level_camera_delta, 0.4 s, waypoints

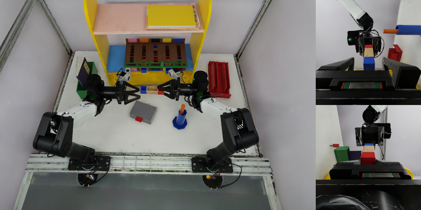R 19 716 487, -100 2 3, -2 -100 3, 24. L -85 713 459, 100 1 -3, -1 100 -1, 55. Camera 969, 1 87 49, 100 -1 0

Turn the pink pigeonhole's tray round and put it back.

R502492498503498502494 L522495509500497499501
